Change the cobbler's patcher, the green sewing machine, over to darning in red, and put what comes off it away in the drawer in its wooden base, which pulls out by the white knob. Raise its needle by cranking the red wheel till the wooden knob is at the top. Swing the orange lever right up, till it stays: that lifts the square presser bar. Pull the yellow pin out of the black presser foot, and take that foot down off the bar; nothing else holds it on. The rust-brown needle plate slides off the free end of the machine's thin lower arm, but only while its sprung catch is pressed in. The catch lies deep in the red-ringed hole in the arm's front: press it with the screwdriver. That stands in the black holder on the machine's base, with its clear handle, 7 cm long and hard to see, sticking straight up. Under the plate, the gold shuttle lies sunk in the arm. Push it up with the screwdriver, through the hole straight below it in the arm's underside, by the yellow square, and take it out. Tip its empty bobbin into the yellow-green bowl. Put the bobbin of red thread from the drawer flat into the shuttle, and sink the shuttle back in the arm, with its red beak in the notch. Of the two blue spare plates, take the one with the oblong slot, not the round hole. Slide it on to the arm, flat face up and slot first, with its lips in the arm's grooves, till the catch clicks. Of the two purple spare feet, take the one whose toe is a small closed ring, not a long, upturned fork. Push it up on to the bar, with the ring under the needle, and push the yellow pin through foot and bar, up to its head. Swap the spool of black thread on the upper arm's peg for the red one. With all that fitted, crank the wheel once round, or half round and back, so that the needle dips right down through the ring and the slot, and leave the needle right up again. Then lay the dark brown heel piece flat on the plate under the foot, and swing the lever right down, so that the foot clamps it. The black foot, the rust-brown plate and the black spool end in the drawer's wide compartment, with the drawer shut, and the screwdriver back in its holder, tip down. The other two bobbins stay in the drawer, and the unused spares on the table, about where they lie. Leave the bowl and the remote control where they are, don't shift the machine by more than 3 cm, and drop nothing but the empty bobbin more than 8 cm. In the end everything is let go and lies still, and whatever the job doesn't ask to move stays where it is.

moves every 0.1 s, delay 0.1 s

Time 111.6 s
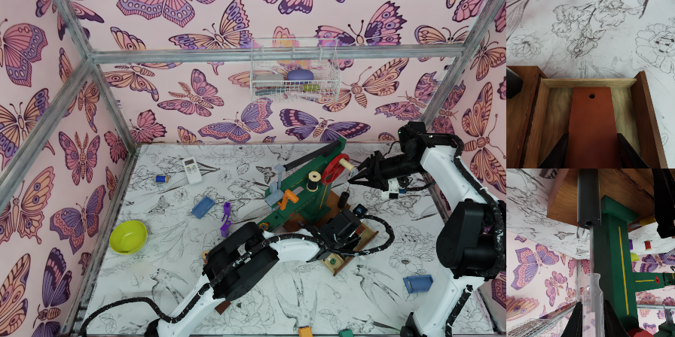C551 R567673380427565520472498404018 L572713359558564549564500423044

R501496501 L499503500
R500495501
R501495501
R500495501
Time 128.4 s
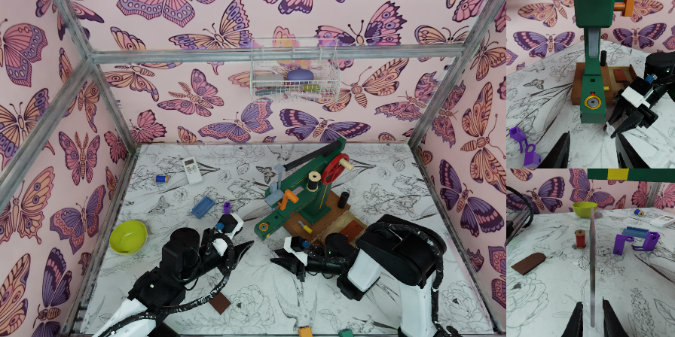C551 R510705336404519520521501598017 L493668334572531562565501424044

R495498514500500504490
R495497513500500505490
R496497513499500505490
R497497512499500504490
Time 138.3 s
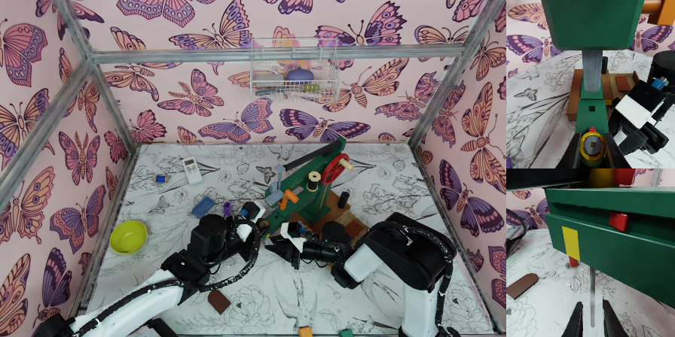C551 R506697342403512521521502598017 L505671344572530562565501424023

R505520499 L500488501
R506523499 L500489500
R507526498497500498490 L500489500
R507529497496500497490 L500489500
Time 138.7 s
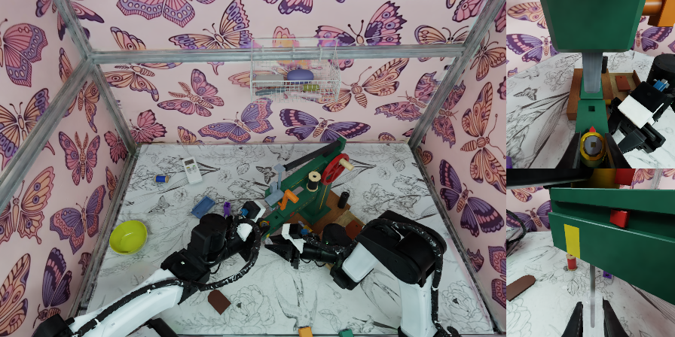C551 R506697342403508521521499598017 L505671344572531562565501424023

R508531497495501496490 L500489501
R509534496494501495490 L500489500
R509533496493500495490 L500489500
R508531496494501495490 L500489500
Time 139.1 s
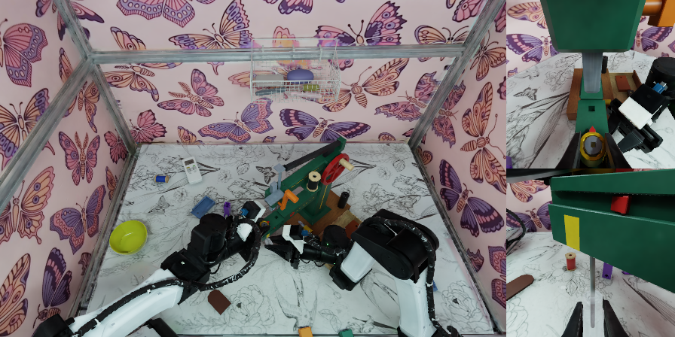C551 R506698343402506521520497598017 L505671344572531562565501424023

R507527496494501495490 L500489500
R507525497495502495490 L500489500
R506524498495502496490 L500489500
R506524498495502496490 L500489500
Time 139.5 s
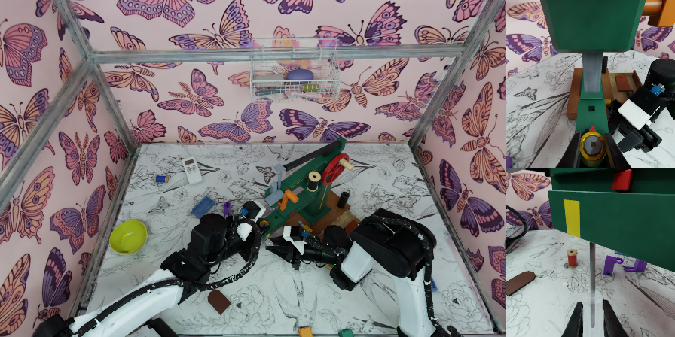C551 R507700342402507520519498598017 L505671344572531562565501424023

R505521498495502496490 L501489500
R503513499497502497490 L501489500
R501504502 L500489500
R500502503 L500489501
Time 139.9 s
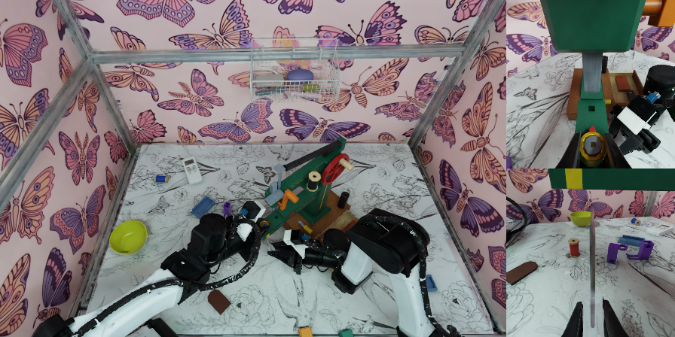C551 R508705341402511519519502598017 L505671344572531562565501424023

R500502503 L500489501
R500502502 L500489500
R500502501 L500489500
R500502501 L500489500
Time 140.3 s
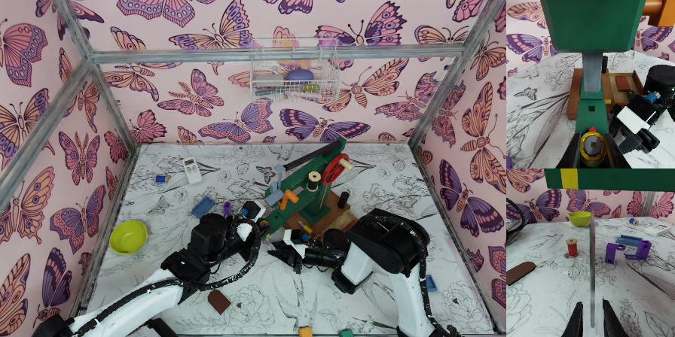C551 R508705342403511520521501598017 L505671344572531562565501424023

L500489500
L500489500
L500489500
L500489500
L500487501
L501485501
L501485501
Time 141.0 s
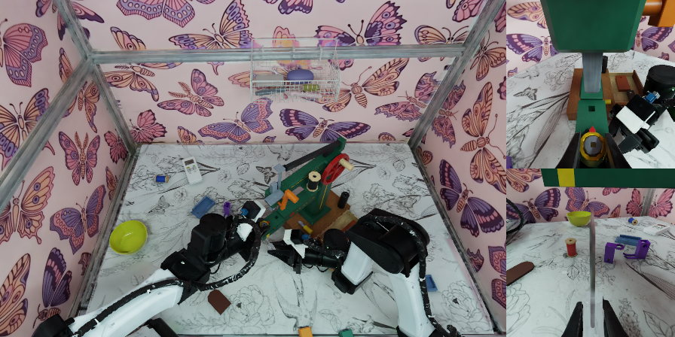C551 R508705342403511521521501598017 L505671344572531562565501424023

L501486501
L500486501
L500486501
L501486501
L501486501
L500486501
L500486501
L500486501
L501486501
L501486501
L499485501503500497490
L498483501505499494490
L498483501505500494490
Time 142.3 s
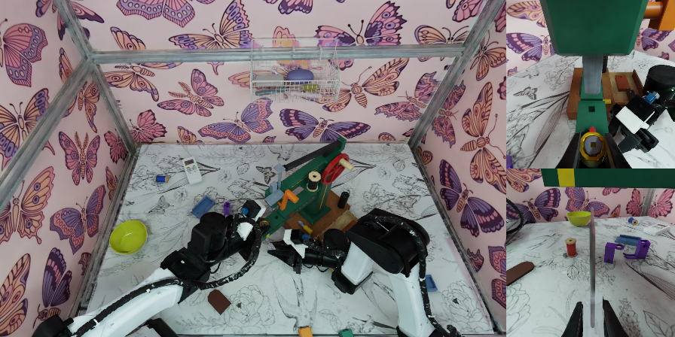C551 R508705342403511521521501598017 L505670344572532562565501424023

L499485500505500495490
L500489502503500496490
L500493502502500497490
L500494502
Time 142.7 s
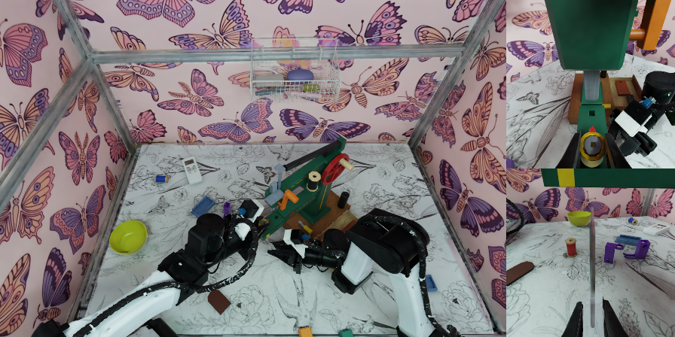C551 R508705342403511521521501598017 L504667343573528563565501424023

L500494502
L501494501
R500502499 L501496500
R500502499 L501497500
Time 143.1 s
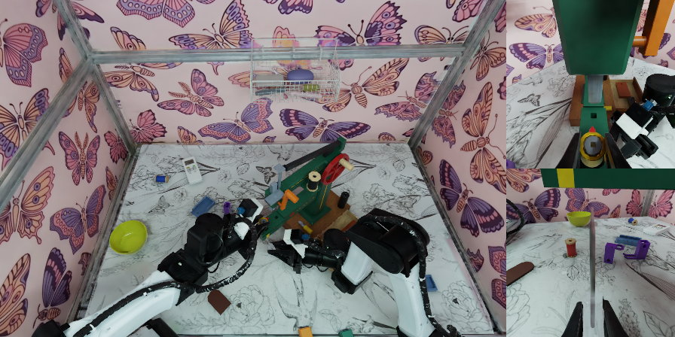C551 R508705342403511521521501598017 L504666344573526563565501424023

R500502499
hold
hold
hold
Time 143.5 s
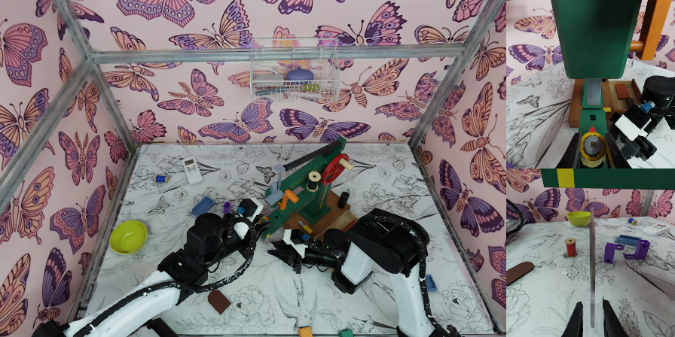C551 R508705342403511521521501598017 L505666344573525563565501424023

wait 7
R504501489499499498490 L492499493
R507501478498499496490 L484499486
R510497469498499495490 L475501479499499502490
R509487468500499496490 L472508476497499504490
R511477473500500499490 L471517482495493509490
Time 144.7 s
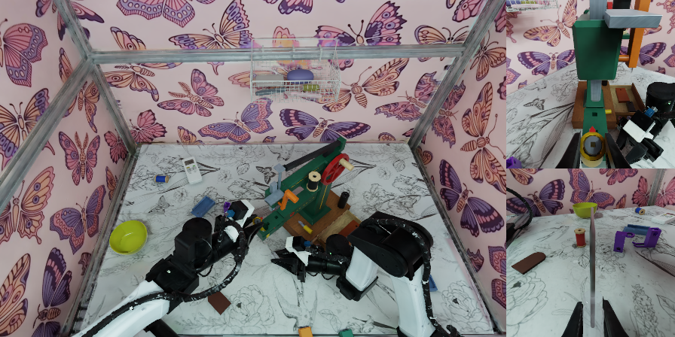C551 R511707335403517519520505598017 L499661340573520565566502425023

R515475476498500499490 L471525487493487513490
R525476485491501500490 L471531494492483515490
R531477493484500501490 L470533499492480517490
R531484499480500501490 L469531503492480516490
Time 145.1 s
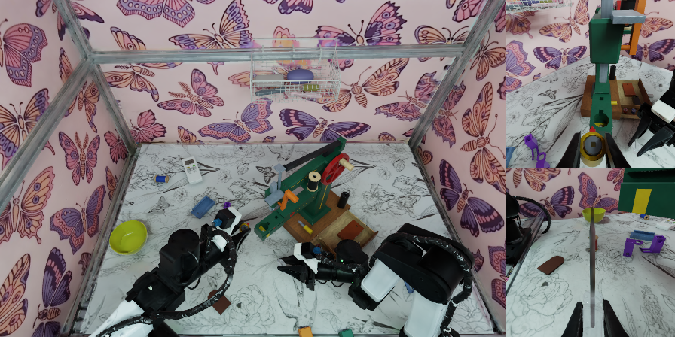C551 R516698328403516518519506598017 L491661336565524572573504432023

R528492498478499500490 L470528504493481515490
R524498493476498499490 L466524506494479514490
R524499492474498500490 L463521506495477514490
R522498495475499500490 L459520507495475515490
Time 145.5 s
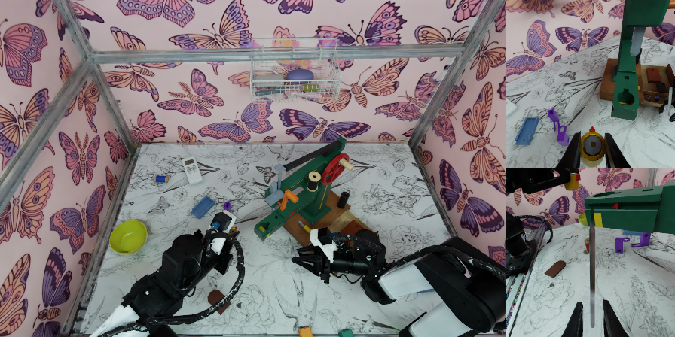C551 R524693331403517518522519596017 L485667337551533580582510444023

R520499495476499501490 L457519508495473516490
R518498496476500501490 L454517509496472516490
R519494500476501502490 L453513509497472515490
R517491502478501502490 L454511509497472515490
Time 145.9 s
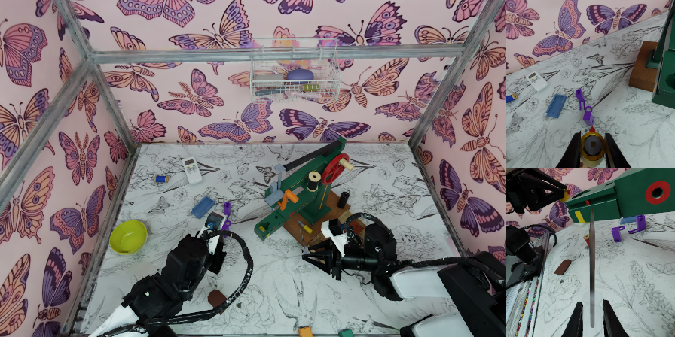C551 R531692332404519518524539589017 L474672339527541587591519463023

R515489504479501503490 L456510508497473515490
R514490503478502503490 L460507507498476514490
R515490503478502504490 L463505505499478512490
R516488504478503504490 L464504505499479512490
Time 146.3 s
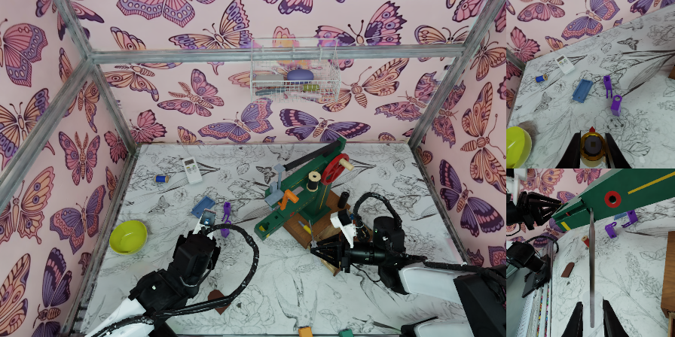C551 R536690335404521519527556578017 L464676342502545589594529483023

R516486505478503505490 L464503505499478512490
R514486504479503505490 L464504504499478513490
R512487503480502505490 L465503503499479513490
R512487503479502505490 L466501502499479513490
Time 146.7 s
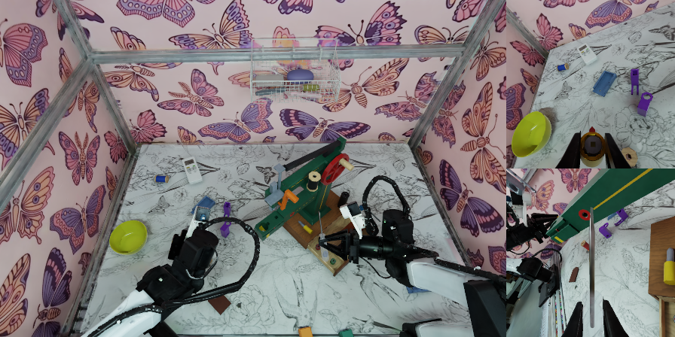C551 R543687338405521522530573562017 L455679344480546587592538501023

R513485504479503505490 L465500502499479512490
R513484504480503505490 L466499502500479513490
R511484502482503505490 L465500501499479513490
R512484503480503506490 L467500501499480513490
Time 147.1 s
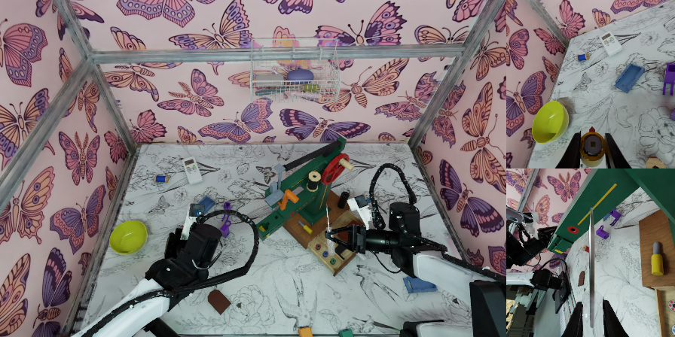C551 R547684342405522524531583546017 L447681346461545581587546516023

R514482504477504507490 L468498501500480513490
R516479507475505508490 L468498501500480513490
R516479507473505509490 L468498501501479513490
R515481506471505510490 L469497501501480513490
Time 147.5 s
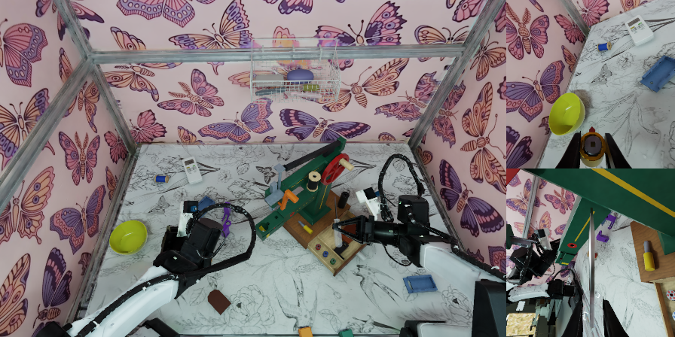C551 R552680346406522527529592527017 L439683347445543571579554529023

R514483506470505511490 L470496500501481513490
R514484506469505511490 L466497501501479514490
R513482507469505511490 L462498501500476516490
R512482506471504511490 L459500502499475517490
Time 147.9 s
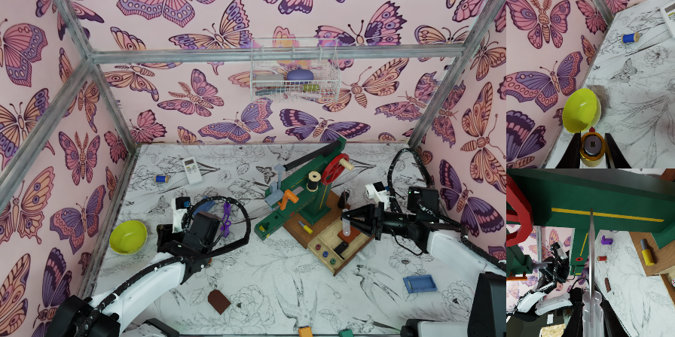C551 R558675351407522530523597500017 L430685349429538560568560542023

R511483505473504511490 L459499501499475518490
R508486502475503510490 L461497500499477517490
R507487501478502510490 L464496500499479517490
R506486502478502510490 L467496499499481516490
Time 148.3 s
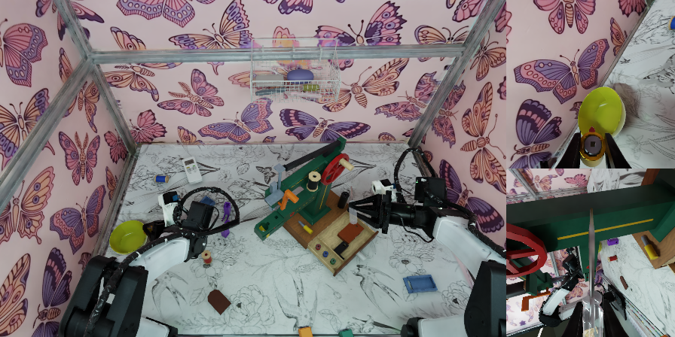C551 R562672355408523531516596477017 L419688351414531540550567555023

R507485504477503511490 L469496498498482516490
R506485504478503510490 L470496498497483515490
R505486503481502510490 L472495498497484514490
R503487500484501509490 L475495497496486513490
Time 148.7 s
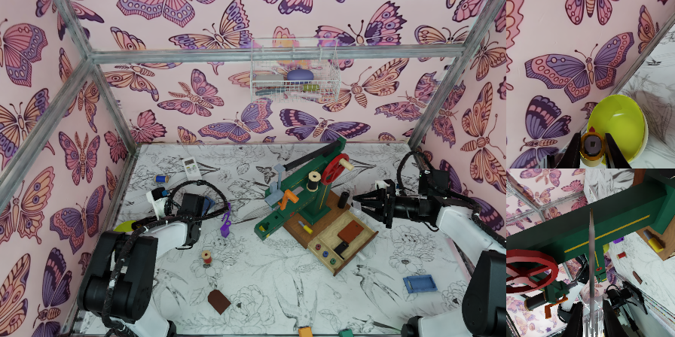C551 R565669359408523531509591459017 L409690353406524525534570563023

R501490497488500508490 L484494495495490512490
R501489498488500508490 L487495493493492511490
R502488500488500508490 L488495492492493511490
R503487503487500508490 L487496492492493510490
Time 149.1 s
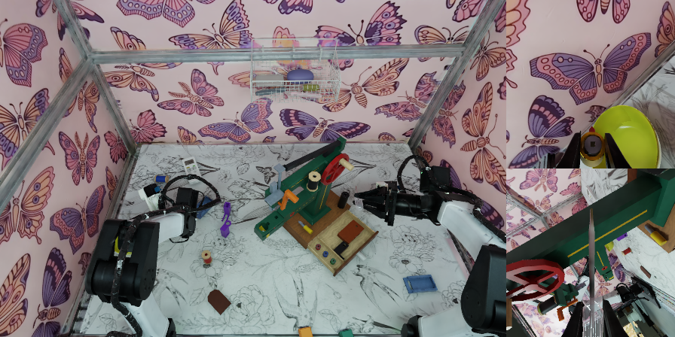C551 R566669360408523531505586449017 L405690355404520517527569567023

R502487501489500507490 L489496492491494510490
R501488499489500507490 L494495493492496509490
R501488499488500508490 L497494493492497508490
R502488501487501508490 L498494493493497508490
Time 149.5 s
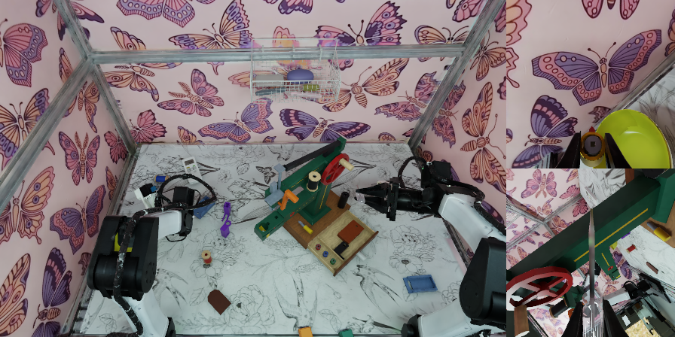C551 R567667362407523530501580441017 L402690355403518513522570568023

R503488501488501508490 L498495493492497508490
R501489498491500507490 L498496491491498508490
R500490496494499506490 L498497491491498507490
R499491495496499505490 L499496492493499505490
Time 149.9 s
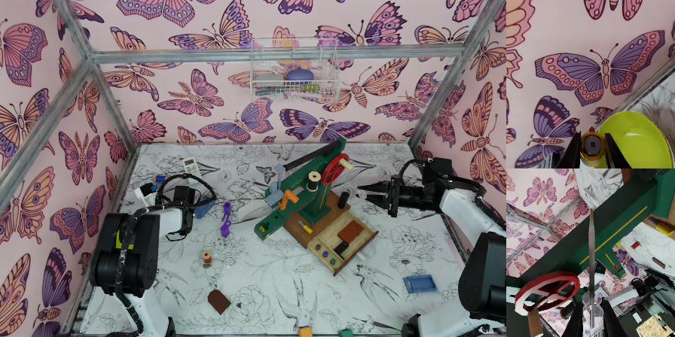C551 R568666364408523530497575434017 L402690355402516511520571567023

R498491495497499505490 L499498494494499504490
R499490495498499505490 L500500497497500502490
R499490495498499505490
R499491496499499504490
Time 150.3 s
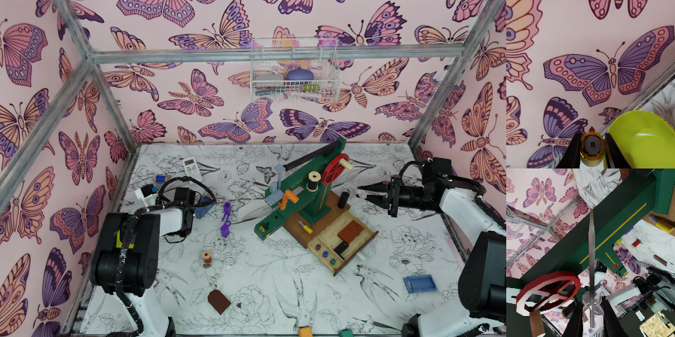C551 R568666364407522529496573432017 L401689353401512509515576564023

R499493497
R499495498
R499496499
R500497499
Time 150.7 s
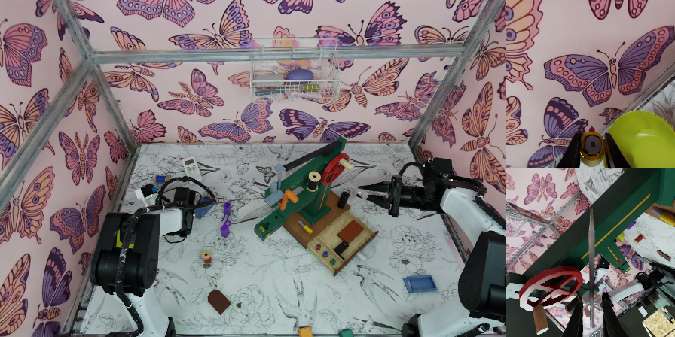C551 R568665363406520528494572431017 L401689353401511509515576563023

R500498499
R500498499
hold
hold
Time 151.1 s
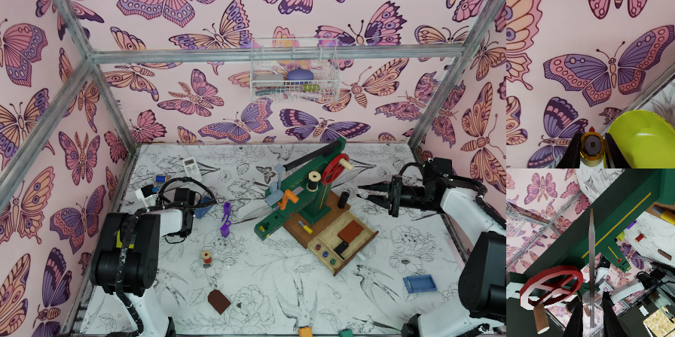C551 R568664363406520528494572431017 L401689353401511509515576563023

R501497503497500501490
R503497507492501502490 L501501500
R504497511487502504490
R504502513481502505490
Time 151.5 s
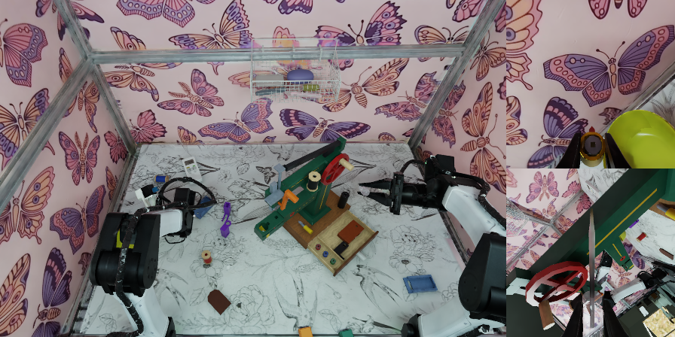C551 R568661364406519529494572431017 L401689353401511509515576563023

R502508513478502506490
R501509512477501506490
R499509513475501507490
R498509515473501507490
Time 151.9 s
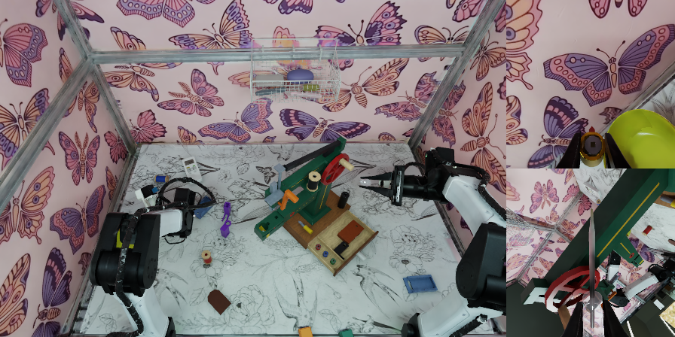C551 R569660367406520528490562422017 L401689353401511509515576563023

R497511514474501507490
R496511512475500507490
R494512511474500507490
R493512513473499507490
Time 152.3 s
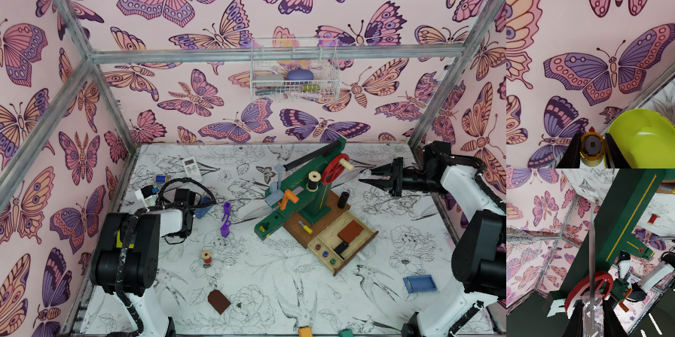C551 R570660373405520526485543411017 L401689352401511509515576563023

R492513513472499507490
R491513513472499507490
R490515510473499507490
R489516508474499507490
